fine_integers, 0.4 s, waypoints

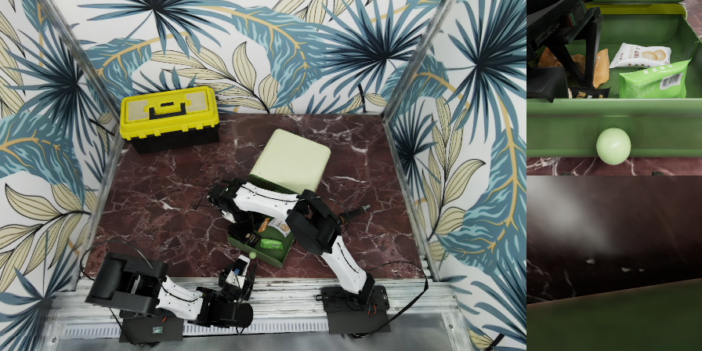R 206 16 25, -16 -15 -97, 76 -65 -3, 55. L 101 25 51, 83 -43 -35, -46 -89 0, 44. Camera -111 -10 962, 50 -2 -86, -3 -100 1
20619,1562,2473,27704,12892,-3287,5519,10085,2494,5103,23165,-5663,16020,4371

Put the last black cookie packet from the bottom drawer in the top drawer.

20745,1461,2439,27634,12860,-3205,4484,10082,2481,5121,23161,-5646,16012,4332
